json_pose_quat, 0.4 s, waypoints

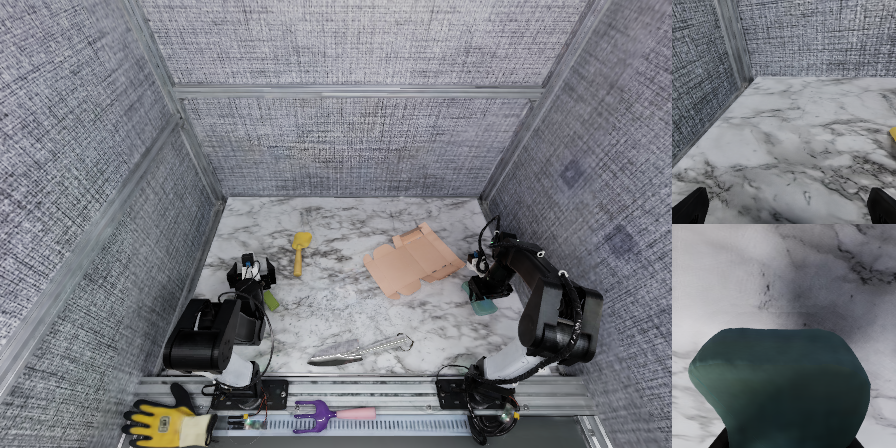R 254 -383 55, -4 1 -100, 15 -99 -1, 50. L 349 343 106, 95 26 -16, 24 -96 -10, 93. Camera -124 72 881, 64 0 -77, 0 -100 0
{"right": {"position": [0.254, -0.383, 0.055], "rotation": [0.006, -0.997, -0.076, 0.018], "gripper": 0.050}, "left": {"position": [0.349, 0.343, 0.106], "rotation": [0.117, -0.760, -0.061, -0.636], "gripper": 0.093}}

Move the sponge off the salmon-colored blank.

{"right": {"position": [0.262, -0.389, 0.032], "rotation": [0.000, -0.996, -0.084, 0.009], "gripper": 0.043}}
